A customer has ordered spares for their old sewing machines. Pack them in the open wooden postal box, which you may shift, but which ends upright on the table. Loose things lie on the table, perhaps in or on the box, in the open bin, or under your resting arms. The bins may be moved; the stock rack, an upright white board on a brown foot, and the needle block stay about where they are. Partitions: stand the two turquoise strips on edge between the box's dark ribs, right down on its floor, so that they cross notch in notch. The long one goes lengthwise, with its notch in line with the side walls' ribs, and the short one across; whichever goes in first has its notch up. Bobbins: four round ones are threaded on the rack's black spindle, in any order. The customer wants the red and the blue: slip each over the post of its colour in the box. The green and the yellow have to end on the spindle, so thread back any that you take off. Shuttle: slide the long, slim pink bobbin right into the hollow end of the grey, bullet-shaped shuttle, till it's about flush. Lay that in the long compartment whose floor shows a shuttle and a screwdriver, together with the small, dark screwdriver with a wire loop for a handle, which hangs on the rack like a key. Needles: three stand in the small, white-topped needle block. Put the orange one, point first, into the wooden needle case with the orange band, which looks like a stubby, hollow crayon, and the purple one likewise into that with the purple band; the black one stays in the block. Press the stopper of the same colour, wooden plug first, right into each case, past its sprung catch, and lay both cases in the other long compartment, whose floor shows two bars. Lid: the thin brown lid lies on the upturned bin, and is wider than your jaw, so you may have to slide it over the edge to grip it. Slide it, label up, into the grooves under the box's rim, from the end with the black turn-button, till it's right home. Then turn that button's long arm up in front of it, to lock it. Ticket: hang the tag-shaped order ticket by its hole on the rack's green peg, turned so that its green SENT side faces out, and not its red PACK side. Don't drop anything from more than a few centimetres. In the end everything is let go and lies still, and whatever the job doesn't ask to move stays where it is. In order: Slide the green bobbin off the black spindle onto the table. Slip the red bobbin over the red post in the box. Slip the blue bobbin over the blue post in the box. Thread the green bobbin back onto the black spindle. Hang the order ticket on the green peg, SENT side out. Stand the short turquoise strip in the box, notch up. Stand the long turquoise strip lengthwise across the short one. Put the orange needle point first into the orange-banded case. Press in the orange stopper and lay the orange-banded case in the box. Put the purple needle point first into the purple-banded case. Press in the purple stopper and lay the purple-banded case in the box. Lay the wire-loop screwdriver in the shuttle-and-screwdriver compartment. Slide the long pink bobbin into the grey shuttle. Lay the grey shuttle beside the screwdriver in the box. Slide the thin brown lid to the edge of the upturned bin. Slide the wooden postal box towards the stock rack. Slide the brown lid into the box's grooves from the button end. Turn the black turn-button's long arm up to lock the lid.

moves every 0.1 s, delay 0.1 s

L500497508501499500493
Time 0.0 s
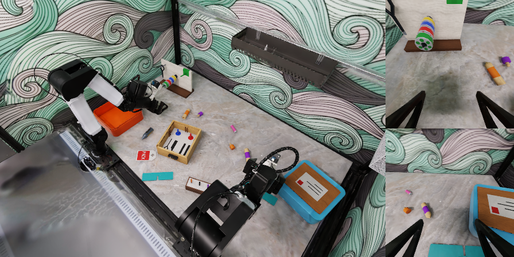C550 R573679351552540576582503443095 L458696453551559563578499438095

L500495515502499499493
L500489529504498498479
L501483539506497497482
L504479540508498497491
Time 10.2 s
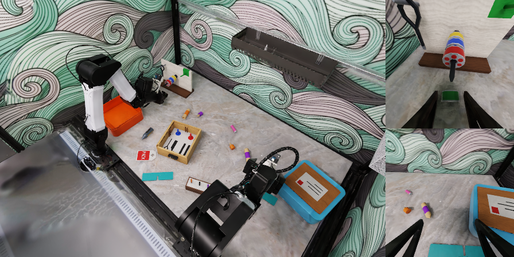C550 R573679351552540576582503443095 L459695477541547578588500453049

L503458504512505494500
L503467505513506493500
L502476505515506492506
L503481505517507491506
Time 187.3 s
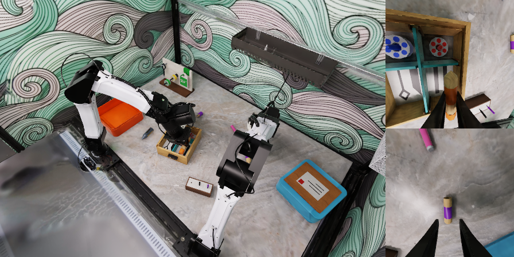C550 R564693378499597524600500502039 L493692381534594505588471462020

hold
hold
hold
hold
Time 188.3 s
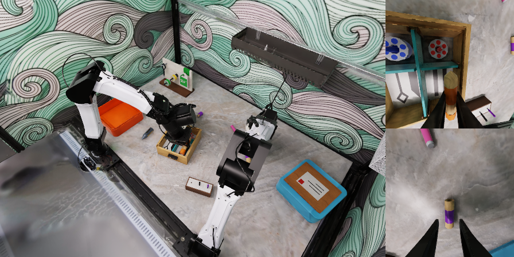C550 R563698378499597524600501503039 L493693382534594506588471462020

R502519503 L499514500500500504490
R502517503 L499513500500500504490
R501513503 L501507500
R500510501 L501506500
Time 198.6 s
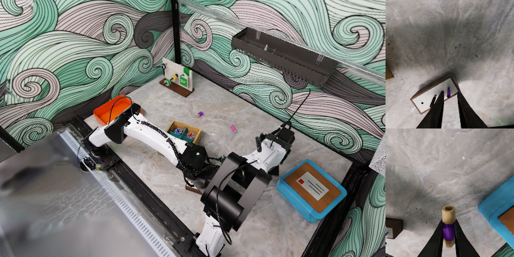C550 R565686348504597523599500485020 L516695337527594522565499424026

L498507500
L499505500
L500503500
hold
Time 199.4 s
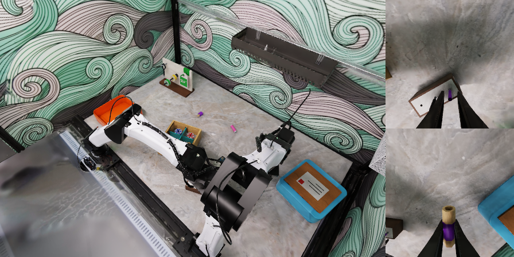C550 R565686348504597523599500485020 L515696338526594522566499425009

L500500500500500500491
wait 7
L500496499
L500492500
L500488500
L500484500
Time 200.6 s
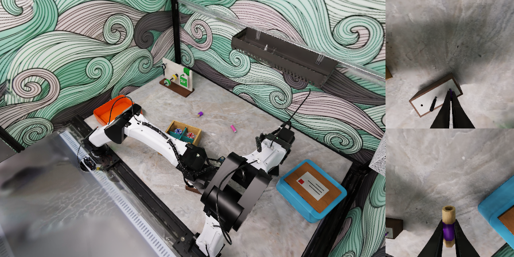C550 R565686348504597523599500485020 L515696338526594522566500425005

L500482500
L499481500
L498477501
L498473501
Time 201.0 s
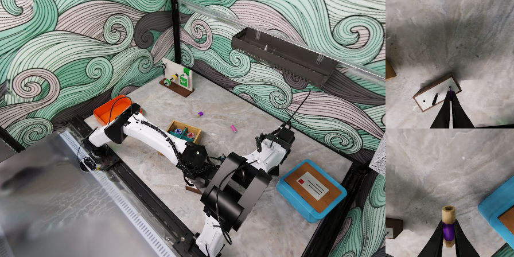C550 R565686348504597523599500485020 L515693338526594522566500425005

L498465502498501500495
L498459504497501500495
R494497502503499500490 L494455512492505500495
R488494504507498501490 L489452518488510500495
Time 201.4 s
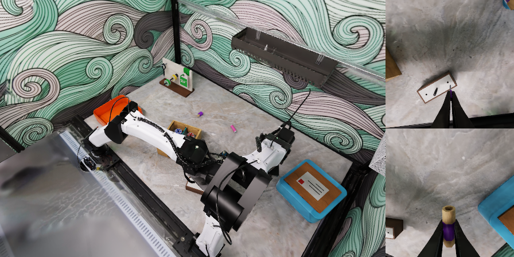C550 R564686348503597523599500485020 L516685336528594520565496424005

R487493505508498501490 L488456520488510500495
R481483508514497500490 L491447521485512496495
R475475512520496499490 L493446518483514494495
R472475511520496499490 L491453514484515495495
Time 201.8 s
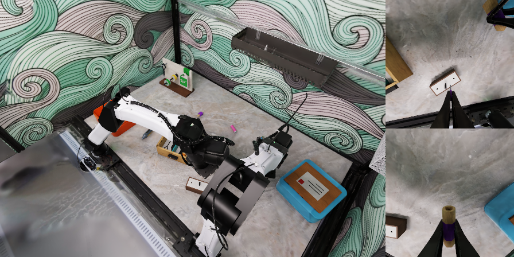C550 R559686347500595530599504488020 L513675345527596506560488421005

R470473513522496499490 L491452516484516494495
R469474514523496500490 L490451517483517494495
R471477513521496501490 L489454514484517495495
R471475514522496501490 L487452516484517494495
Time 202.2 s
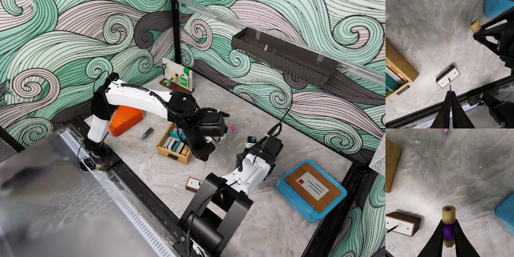C550 R550682348498589545600506492020 L512666351529595492553477419005

R470474515524496500490 L484451517484518495495
R471475513522496500490 L483451514485517495495
R468471514524496500490 L485447515485517493495
R467468515527496500490 L485445515485517492495
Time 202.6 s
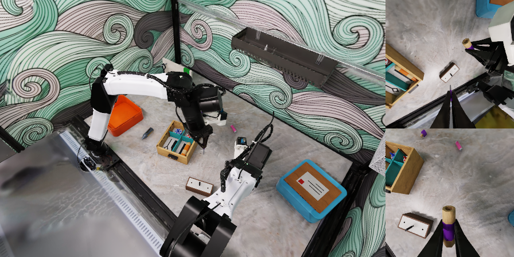C550 R538678349495579561600508498020 L510657360528593475544464418005

R473473513523497501490 L485452509487515492495
R472471513524497501490 L487459506490512493495
R470468516526496501490 L488469502492511494495
R473472513523496501490 L490472499494509494495
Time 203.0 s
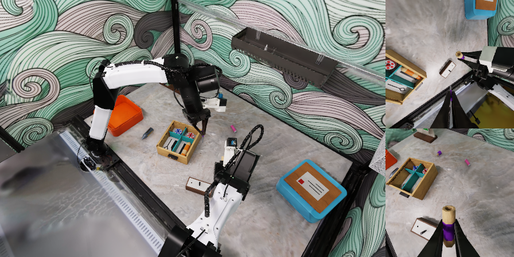C550 R528674350490566574599510504020 L508648365530589464535455418005

R471467513525497501490 L493478498495508495495
R470464514527498501490 L494483498496506496495
R474469512523498501490 L495484497497505496495
R478468511522500501490 L496487497497504497495
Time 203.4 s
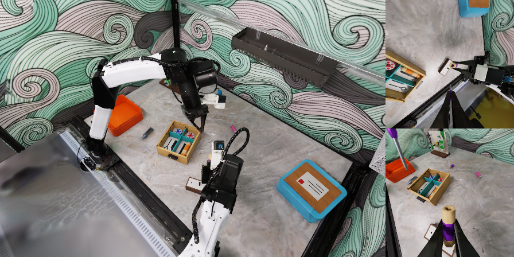C550 R517671351484553583599511512020 L507646365530588462532453418005

R482468511522501501490 L497488497497503497495
R484472509519501501490 L498489498497502497495
R489474508517502501490 L499493499498501498495
R493475508515503501490 L498494499
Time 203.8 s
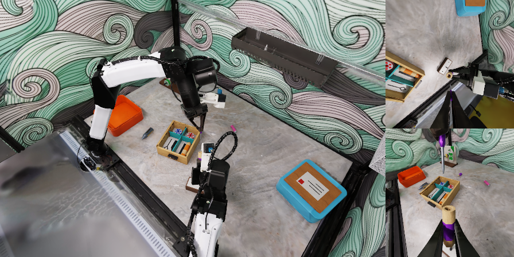C550 R508668352479541589598512517020 L507644365530586459529451418005

R496478507513503500490 L499496497
R500479506511503500490 L499499495500501498495
R504478507510503499490 L499502494
R504480506509503499490 L499505492
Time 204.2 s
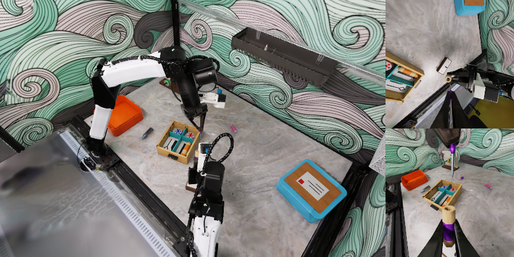C550 R506667352479537590598513518020 L507645365530586458529450418005

R504481505508503499490 L500503494
R504482505508502499490 L502502493501500497495
R503484504507502499490 L502501493501499497495
R502488503506501499490 L501502493501499497495
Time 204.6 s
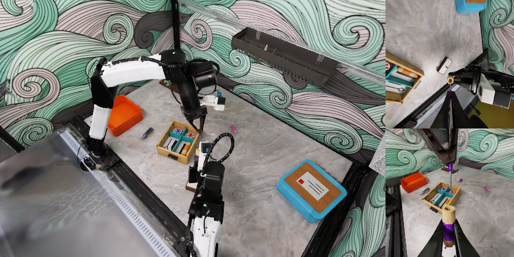C550 R507665353480533592598512517020 L507647363529586458528450418005

R501492502504501500490 L500502494501499497495
R500496501 L501503495501498498495
L502501496501498498495
R499502500 L502500497501498498495
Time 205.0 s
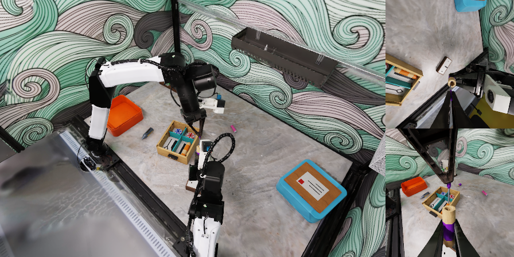C550 R508662354481530594598511516020 L506648362529586458527450418005

R499503499 L501499498501498498495
R500503499
R500503499
L500498499
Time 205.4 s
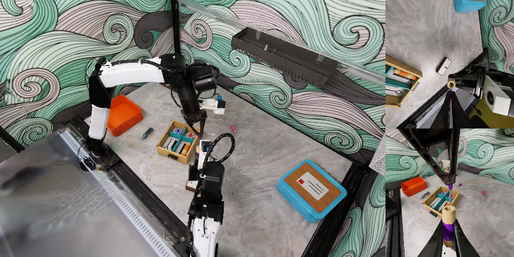C550 R507662354481530594598511516020 L507649362530586458527450418005

hold
hold
L501501501
L501502501
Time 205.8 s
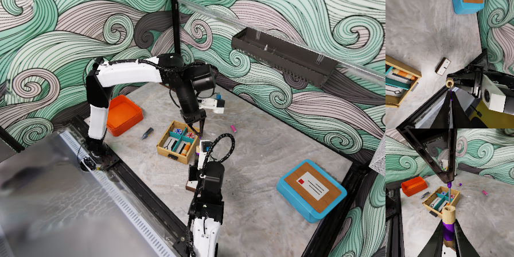C550 R507663354481530594598511516020 L507648361532585459527450418005

L500502501
hold
hold
hold
